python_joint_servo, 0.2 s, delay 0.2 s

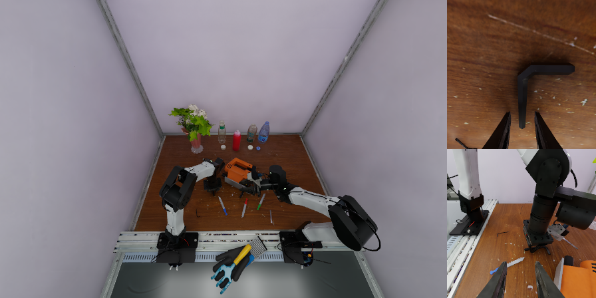R joints 33 79 31 26 -55 -18, 216 -13 183, 3 97 -22, 100 -4 0, 34. L joints -30 109 67 -53 4 -40, 261 140 18, -11 -2 -99, 18 -98 0, 28. Camera -116 87 895, 63 -1 -78, -1 -100 1
right.servo_j([0.581, 1.377, 0.544, 0.457, -0.953, -0.311])
right.gripper.move(0.034)
left.servo_j([-0.529, 1.901, 1.173, -0.920, 0.073, -0.704])
left.gripper.move(0.028)

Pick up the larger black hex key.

right.gripper.move(0.032)
left.servo_j([-0.530, 1.904, 1.148, -0.885, 0.073, -0.688])
left.gripper.move(0.027)
